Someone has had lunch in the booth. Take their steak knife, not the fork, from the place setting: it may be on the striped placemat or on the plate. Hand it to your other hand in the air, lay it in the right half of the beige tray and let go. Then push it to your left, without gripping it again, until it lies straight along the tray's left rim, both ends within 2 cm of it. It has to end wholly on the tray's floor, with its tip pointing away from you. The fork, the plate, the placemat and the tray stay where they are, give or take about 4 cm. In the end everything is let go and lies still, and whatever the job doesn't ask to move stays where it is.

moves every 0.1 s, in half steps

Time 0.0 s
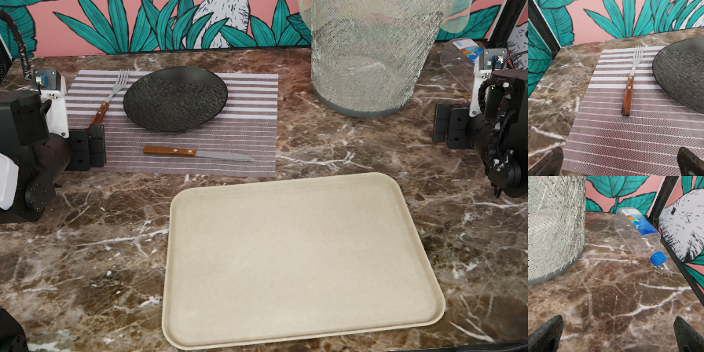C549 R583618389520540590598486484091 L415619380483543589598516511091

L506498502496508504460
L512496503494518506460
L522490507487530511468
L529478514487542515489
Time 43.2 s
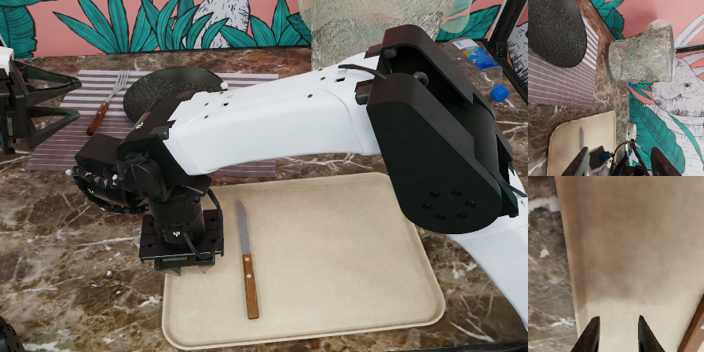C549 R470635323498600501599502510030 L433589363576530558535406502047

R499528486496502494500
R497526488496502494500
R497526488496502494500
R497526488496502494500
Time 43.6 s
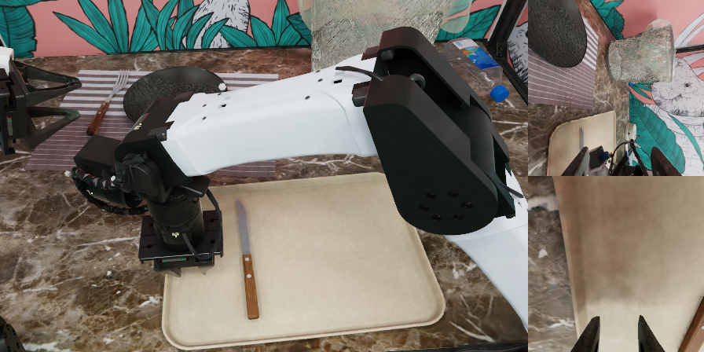C549 R469636322499600500600501510030 L433589363576530558535406502047

R499524488496502494500
R500514492
R498504496
R498496500
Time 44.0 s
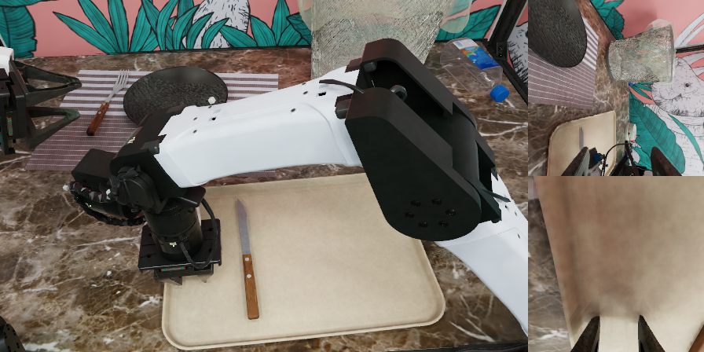C549 R470639321501600499600499509030 L433589363576530558535406502047

R498498500
hold
hold
hold
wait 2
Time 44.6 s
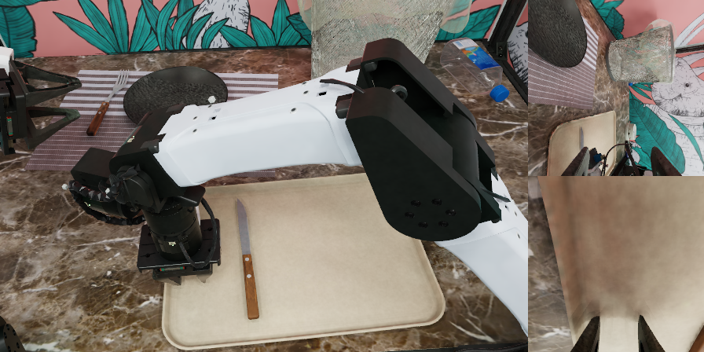C549 R469639321501600499600499509030 L433589363576530558535406502047

R508474502 L500500500500500500482
R516450503 L500500500500500500482
R536428508 L512502493498502506488
R549410511 L525504486495502512500
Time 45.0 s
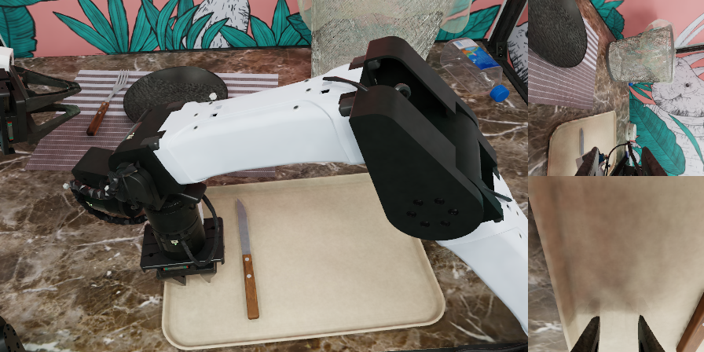C549 R472636320504600498600497509030 L434589363576530558536407502032

R559398516502498506500 L533506480491504515500
R573406521502498506500 L548512471487506521500
R581424521 L556518465482506527500
R587440517 L558522462480506531500
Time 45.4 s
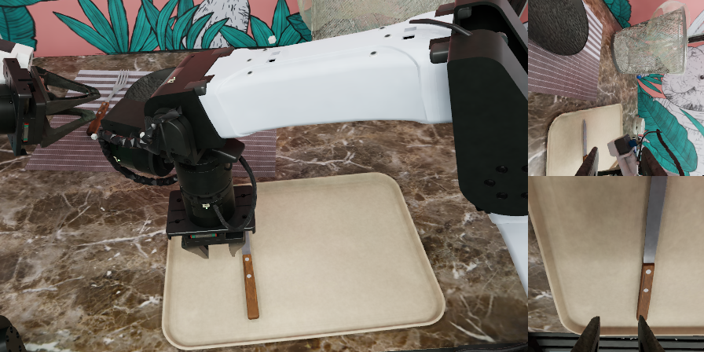C549 R482624324501600498600499507030 L442589359575540553545411503032

R589450518 L557524459480504533500
R587452517502494502500 L552528461478502533500
R589454520502494504500 L550528463476500533500
R589458520502494504500 L548530463476498535500
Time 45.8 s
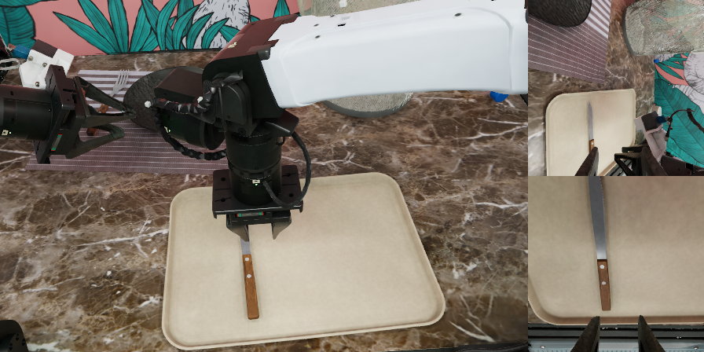C549 R496618327502600498600498506030 L453592352571555545558419506032

R591464520502494504500 L546526467478498535500
R589468520502494502500 L542520471480496535500
R591472518502492502500 L542516475484496537500
R591476518502492502500 L542512477486494537500
